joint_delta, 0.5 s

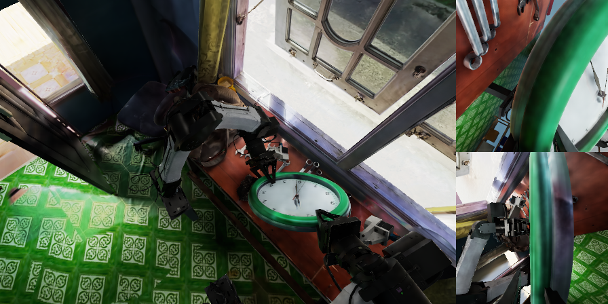R joints 0 90 101 -85 -42 28, 304 -119 303, 21 67 -72, -30 -65 -70, 22. L joints -5 115 74 -66 74 -1, 307 44 133, -15 -95 -27, 27 -31 91, 34. Camera 79 -73 851, 21 35 -91, 86 -51 0

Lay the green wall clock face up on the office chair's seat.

R439483418532470496499 L537493644321523580466
